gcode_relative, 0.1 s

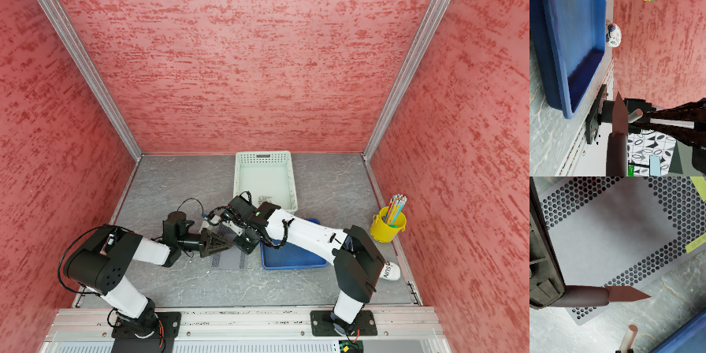R 222 3 114, 17 25 -95, 81 -58 -1, 4. L 217 64 103, -5 -99 -13, 2 -14 99, 9. Camera -133 -58 888, 64 -1 -77, -1 -100 0

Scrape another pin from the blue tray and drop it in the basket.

T1 G91 G1 X0.1 Y1.4 Z-2.6 A0.0 B0.0 C0.0 S0.0
T2 G91 G1 X0.0 Y0.0 Z0.0 A0.0 B0.0 C0.0 S0.0
